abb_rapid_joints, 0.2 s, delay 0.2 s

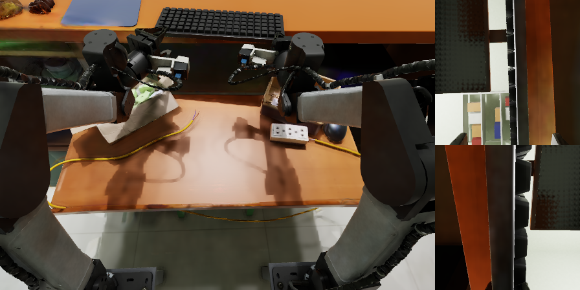R joints 7 114 63 46 7 -90, 566 -185 194, 100 0 -10, 10 1 100, 18. L joints -5 113 63 45 25 91, 547 111 203, 87 -49 -8, -7 3 -100, 61. Camera 53 0 572, 47 -3 -88, -3 -100 2
T_ROB_R: MoveAbsJ [6.7,114.4,62.8,46.1,6.7,-90.2], vmax, fine, tool0;
T_ROB_R: g_MoveTo 18.2;
T_ROB_L: MoveAbsJ [-5.2,113.5,63.5,45.3,24.5,91.1], vmax, fine, tool0;
T_ROB_L: g_MoveTo 61.5;

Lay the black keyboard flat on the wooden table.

T_ROB_R: MoveAbsJ [5.4,112.9,61.8,44.6,9.3,-89.3], vmax, fine, tool0;
T_ROB_R: g_MoveTo 0.0;
T_ROB_L: g_MoveTo 61.9;
